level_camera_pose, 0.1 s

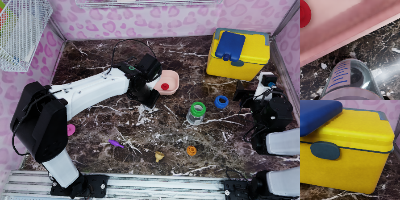R 336 576 351, 12 17 98, 99 -6 -11, 93. L -62 629 330, 11 97 21, 85 1 -53, 56. Camera 699, -7 88 46, 100 8 0
R584644338512517598599494489093 L485657333511597521585501447056

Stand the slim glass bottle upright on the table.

L485657333511597521585501447015
